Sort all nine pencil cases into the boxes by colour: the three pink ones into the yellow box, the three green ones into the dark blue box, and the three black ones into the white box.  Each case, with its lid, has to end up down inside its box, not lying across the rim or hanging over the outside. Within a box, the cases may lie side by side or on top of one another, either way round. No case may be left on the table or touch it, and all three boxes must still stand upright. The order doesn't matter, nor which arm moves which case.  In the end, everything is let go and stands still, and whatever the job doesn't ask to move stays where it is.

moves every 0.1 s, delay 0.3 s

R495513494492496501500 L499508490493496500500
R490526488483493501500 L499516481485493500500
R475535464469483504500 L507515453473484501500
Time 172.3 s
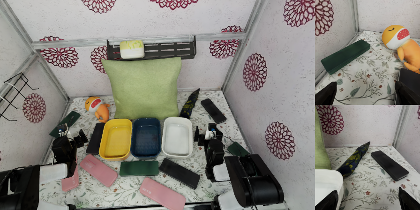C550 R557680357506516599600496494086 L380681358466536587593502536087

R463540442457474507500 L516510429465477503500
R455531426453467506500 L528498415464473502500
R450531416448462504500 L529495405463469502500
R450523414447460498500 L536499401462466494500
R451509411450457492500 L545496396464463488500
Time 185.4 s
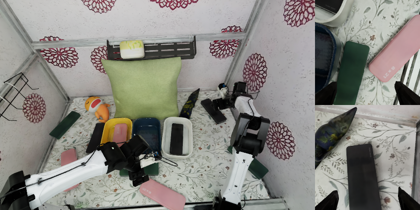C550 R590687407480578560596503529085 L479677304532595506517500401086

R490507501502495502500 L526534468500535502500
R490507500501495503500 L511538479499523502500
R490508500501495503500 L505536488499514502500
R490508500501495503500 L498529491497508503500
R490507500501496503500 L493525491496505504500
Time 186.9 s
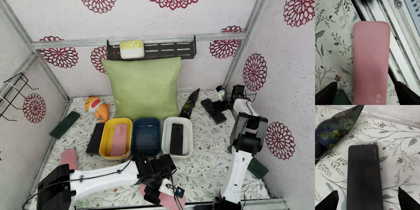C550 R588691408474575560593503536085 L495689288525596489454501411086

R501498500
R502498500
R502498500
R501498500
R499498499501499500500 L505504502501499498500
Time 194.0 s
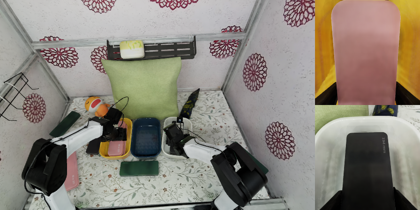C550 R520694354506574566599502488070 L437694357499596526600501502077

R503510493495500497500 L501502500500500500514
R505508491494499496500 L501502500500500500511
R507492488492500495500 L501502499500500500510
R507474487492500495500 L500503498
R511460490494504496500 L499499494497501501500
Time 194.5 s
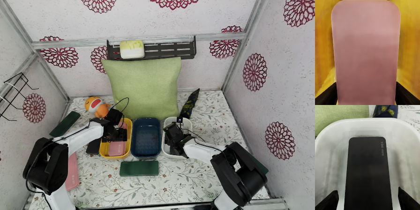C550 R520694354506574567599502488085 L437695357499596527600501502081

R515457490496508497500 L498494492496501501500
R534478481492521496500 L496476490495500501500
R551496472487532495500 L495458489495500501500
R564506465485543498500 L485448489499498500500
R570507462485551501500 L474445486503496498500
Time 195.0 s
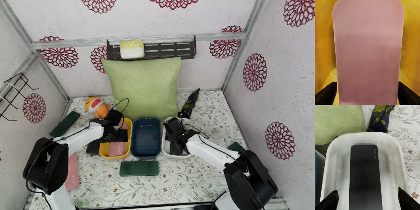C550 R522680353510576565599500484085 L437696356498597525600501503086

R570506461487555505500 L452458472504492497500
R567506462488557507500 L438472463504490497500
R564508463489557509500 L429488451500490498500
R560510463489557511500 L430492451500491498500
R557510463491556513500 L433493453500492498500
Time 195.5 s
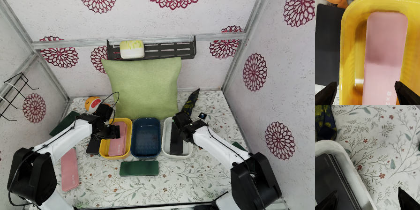C550 R542677346536583542576500435085 L426682352496596526599501511086

R555510463492556514500 L434492454501493498500
R553509464494555515500 L439496460502495498500
R552509466495554515500 L443502465504496499500
R551509467497553516500 L458513475504500500500
R550508469499553516500 L470521486505503501500
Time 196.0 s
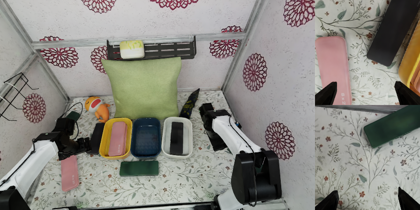C550 R564676341544589512519504402085 L398681334491596525595500532086

R548511472501551515500 L486520496504506501500
R546513475503548514500 L496517502504506501500
R537524481503539511500 L501508505503506500500
R530533486503532509500 L504504503502505499500
R515537491501521507500 L504500503502504498500
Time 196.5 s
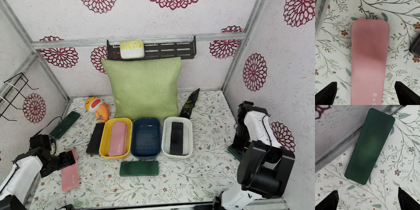C550 R594676335527596489442507419085 L378689319488597523591501542086

R505538494499512506500 L504498502502503498500
R494531491496506507500 L504498502502503498500
R491524490494503508500 L505498502502503498500
R490518490494502507500 L505498502502503498500
R490515490495501507500 L504497502502503498500
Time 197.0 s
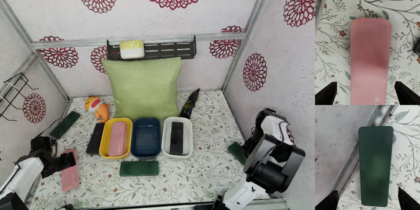C550 R608684332519597487418509444085 L378692319488597523591502540086

R490514490495501507500 L503497502501503499500
R490513490495501507500 L502497502
R490512490495501507500 L502497502
R490512490495501507500 L501497501
R491511491495500507500 L501497501
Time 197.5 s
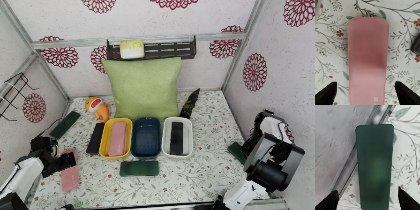C550 R607686332519597487417508445085 L379692319490597524592500539086

R493508492495500505500 L500497501
R495504494497500503500 L500497501
R498501496 L500498501
R499500498 L499498501
L499498501
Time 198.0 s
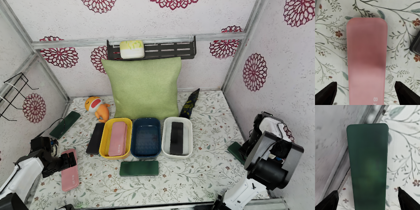C550 R606689331514598483417502445085 L379692319490597524593500538086

L499498501
L499498502
L499499501
hold
hold
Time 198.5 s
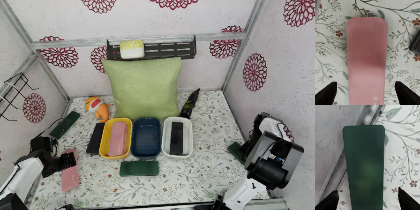C550 R605689330513598482416501445085 L379691319490597524593500538086

hold
L498505504502500501500
L497511508504500502500
L497525509505501502500
L498540506503501501500
L501540499499500500500
L502532496497500499500
L502517497
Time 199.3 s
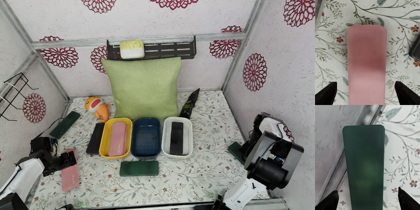C550 R605689330513598482416501445085 L378694321488595528593500538086

L502511497499500499500
L502510495
L503510494
L503510494
L503510494
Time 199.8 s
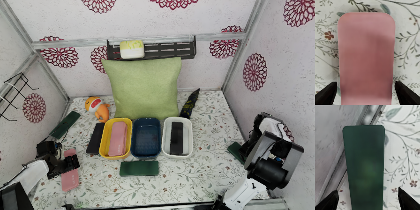C550 R605689330513598482416501445085 L379701321489596527593500538086

L503510494
L503509495
L502506497498500499460
L501502499499500500460
L501499497498500499460
L502498494497500499460
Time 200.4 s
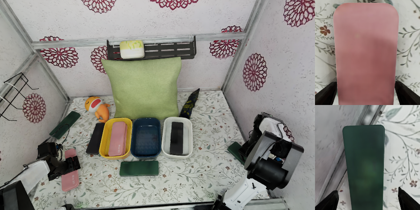C550 R605689330513598482416501445085 L379703319490596525593500538081

L505484489494500498460
L509470485492501497490
L520447494493503499490
L529431507496505501490
L547432528500507503490
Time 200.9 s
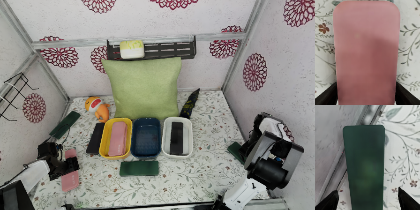C550 R605689330513598482416501445085 L380702318491597523593500538076

L557442538502507503490
L567465542501506501490
L569483544501505500490
L568494543500504500490
L569494543500505501490
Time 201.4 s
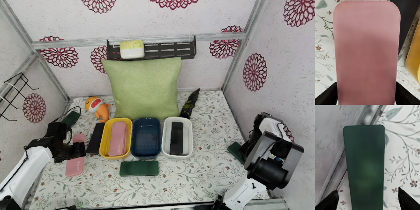C550 R605689330513598482416501445085 L397679331494596526598500521076

L564491543502504500490
L559490541503504500490
L543496532503502500490
L531501525503501501490
L514506515503499501490
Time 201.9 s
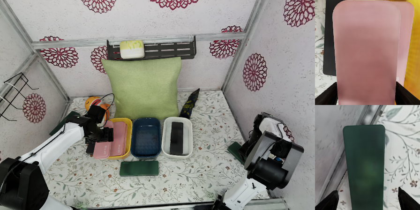C550 R605689330513598482416501445085 L427679349499597525600500505076

L506507511503498501490
L500502508503497501490
L497502504502497502490
L496502501500497502490
L496502500500498502490
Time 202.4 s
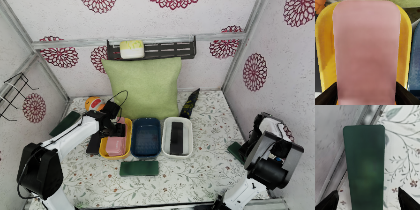C550 R605689330513598482416501445085 L438682356501597526600499500076

L496501501
L497501501
L497500501
L497500501
L497500501
L498500500
hold
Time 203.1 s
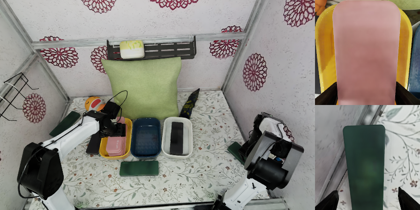C550 R605689330513598482416501445085 L438682357501596526600499501076

hold
hold
hold
hold
R504499502502499497500 L501503502501500500490
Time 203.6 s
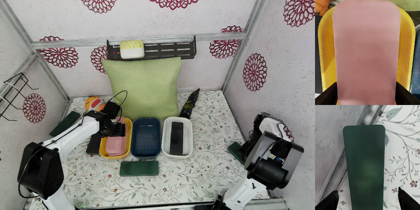C550 R605689330513598482416501445085 L438682357499596527600500502076

R508499505504498494500 L502507504502500499490
R508507506505498494500 L503515504
R507515505505498494500 L503521504
R504528504503498497500 L502520502
R503537504502499498500 L501516502501500500490
R501531501501499500500 L501507502
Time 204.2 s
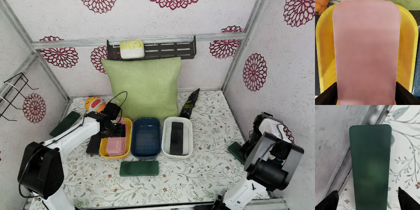C550 R607689331517597485417505444085 L437684357499596527600500502076

R499526498498500501500 L501504501500500500490
R497517497498500502500 L500503500500500500514
R497512497497500502500 L500503499499500500511
R497511495497500502500 L500503499499500500510
R497511495497500502500 L500503498
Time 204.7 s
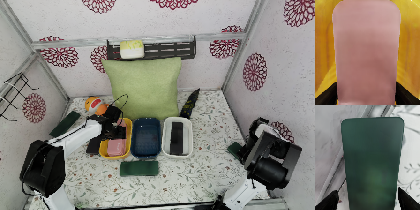C550 R607698331519597488418509443085 L437689357499596527600501503076

R497511495497500502494 L499499496498500501500
R497511496497500502494 L498495493497500501500
R497510496497500502493 L498480492496501501500
R497509496498500502500 L499463493496501500500
R498505497499500502460 L495457502500502494500
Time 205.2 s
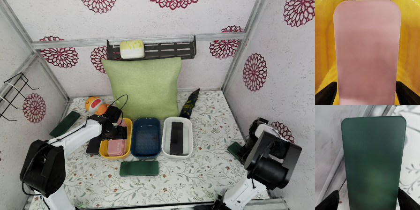C550 R607699331519597488418509443081 L437690357498596526600501503086

R499502499499500501460 L489461506502504489500
R497500500499500501460 L467473506502507483500
R495499499499500501460 L450477509503509479500
R489491497497500502460 L442482509503511480500
R483483494496500503490 L445487508504513483500
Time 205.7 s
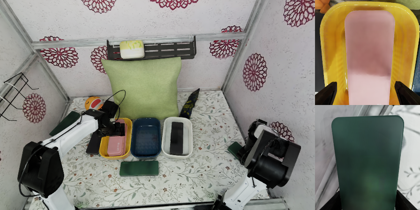C550 R606701330518597485418506443070 L434682357502597524600497503086

R482461491495500504490 L465496507505514488500
R484441489495501504490 L479503506505513493500
R489425496499500501490 L494508504504511496460
R490420502502498499490 L502511502502509497460
R472440509503486499490 L505508500501507497460
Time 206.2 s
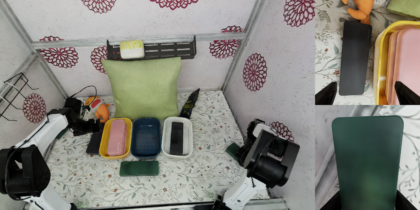C550 R603698328515597480419501442070 L407679360519595526598480503086

R455460515503476499490 L504503500501505497460
R432478519502463500490 L504500501502504497463
R421487521502456500490 L504500500502503497484
R415491520502452500490 L504499500501503497500
R415492521503451501490 L504498500501503497500
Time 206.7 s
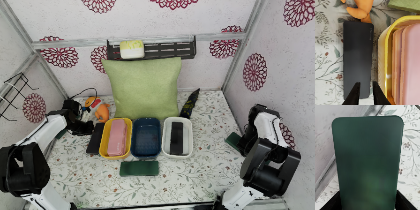C550 R595677333520597487429505430070 L406682360521595525598480496009

R416492524503451501490 L503497501502502498500
R416492525504451501490 L501498501
R415492525504450502490 L500498501
R414492527503450503490
R413492530503450503490
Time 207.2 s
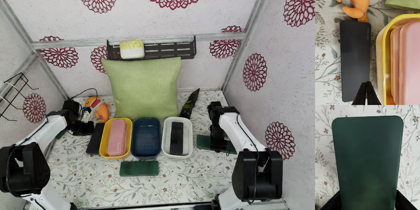C550 R559676338524597501488504401070 L407682360523594525597478494000

R411493531502449504490
R410493528502448504490
R409493527501448504490
R409493525500447504490
R409493524499446504490
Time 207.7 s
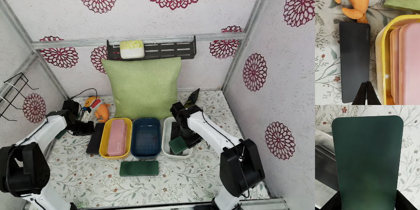C550 R526676343518597515553503415070 L407682360524594525597477493000

R414493521499448504490
R420493517499450503490
R435496514500459503490
R447500512501467503490
R467505507501478503490
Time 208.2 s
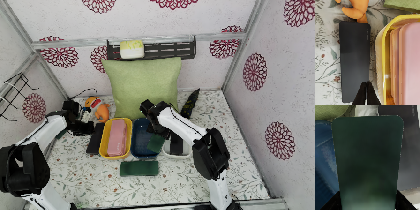C550 R493677352504598521594504466070 L407683360524594525597477493000

R479507505501487504490
R487503501501493504490
R490501499500496504490
R491500498500497503490
R491498499500498504490
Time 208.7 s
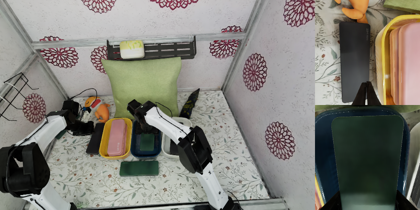C550 R480680355498598521600503498070 L407682360524594525597477493000

R491497499500498504490
R491498499500498504490
R491497499500498504490
R491497499500499504490
R492497499500499504490
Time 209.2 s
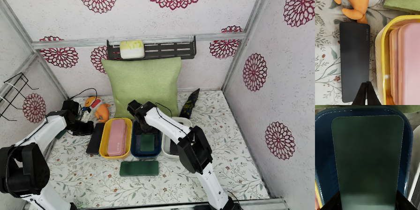C550 R480681355498598521600502500070 L407682360524594526597477493000

R494497499
R495498500
R498498500
R499498500
R500498500
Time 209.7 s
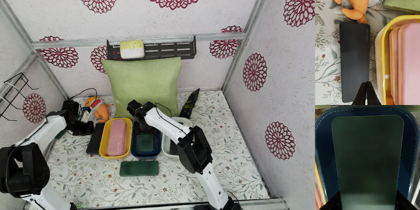C550 R479681355495598520600505501070 L407682360524594526597477493000

R501498500
R501498500
R501498500
R501498500
R501498500
R500498500
R500497500
R500497501
R500497501
R497497502501499501490 L507499501499501496500
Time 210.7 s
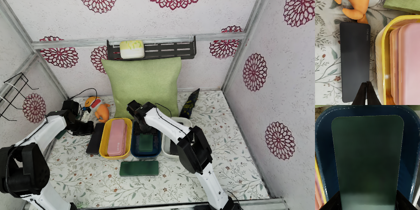C550 R478681355494598520600506501070 L407682360524594526597478493000

R494497503502498502490 L513499502499501491500
R491506506503498503490 L520498504499502486500
R488515509504498504490 L525498506498502482500
R490530508503499503490 L520500509498501485500
R493540506503499503490 L514502511499500489500
R495542504501499501490 L511514512501500491500
R497540502 L511524514503501491500
R496528503500499500490 L511542511502501491500
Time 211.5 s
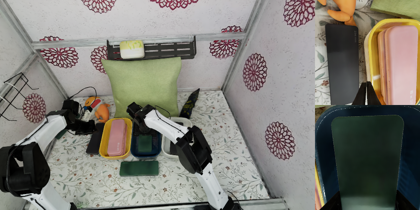C550 R477687356492597522600508502070 L411681361535590526594466492000

R499527500 L510557507499500491500
R500520499 L507552502497500494500
R502519498498500498490 L505541499496500495500
R501515499498500498516 L503522500498500497500
R500512499498500498516 L503513500498500497500
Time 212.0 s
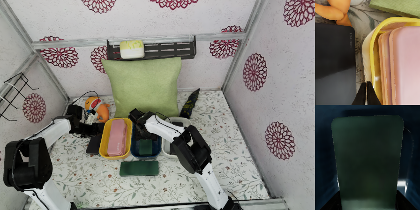C550 R477696355491597523600509503070 L414692362541587527591460491000

R501513499498500498515 L503510499497500497500
R501513499497500498500 L503510498497500497500
R503508497497500497500 L503510497496500497500
R505501495496500496500 L503510497496500497500
R507476492496500496500 L503510497496500497500
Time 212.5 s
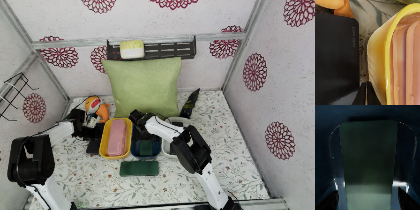C550 R477697355491597522600508503085 L414697362542587526591459491000

R508455491496500496500 L503509497497500497500
R508439494498500497500 L498505498498500498500
R509430496500500499500 L494502499498500498500
R522438498505500501500 L487501500
R535448500510500503500 L484500500
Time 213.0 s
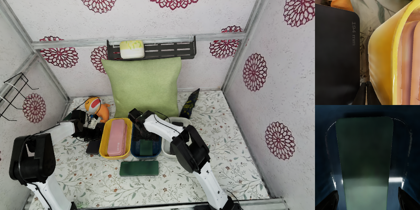C550 R478694354495598519600505502085 L415699362544587524590457493000

R561460494512500502500 L486498501
R578468495514500502500 L491496501
R587474493515500501500 L496485501501503502500
R586476492515498500500 L497475502501502503500
R583478490515497500500 L488466512512499509540
